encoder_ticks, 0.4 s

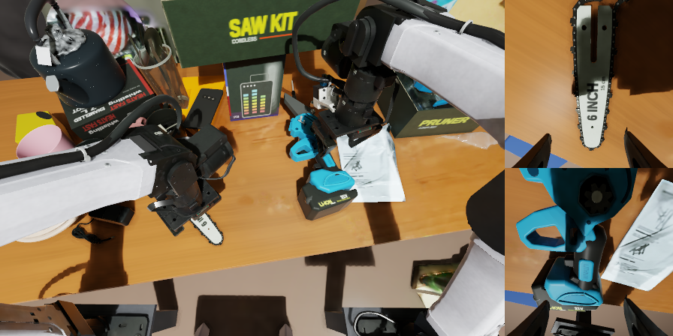R joints 18 118 108 -85 0 -3, 353 -181 137, -8 -2 -100, 37 -93 -1, 70. L joints -40 97 63 -57 -4 -83, 228 128 59, 5 7 -100, 69 -72 -2, 66. Camera 62 -3 556, 49 1 -87, 1 -100 -1
2255,3387,3275,1076,2053,2016,70,1594,3152,2764,1401,1997,1100,66

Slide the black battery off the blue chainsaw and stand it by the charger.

2254,3394,3251,1105,2054,2014,70,1592,3178,2750,1442,1998,1099,66
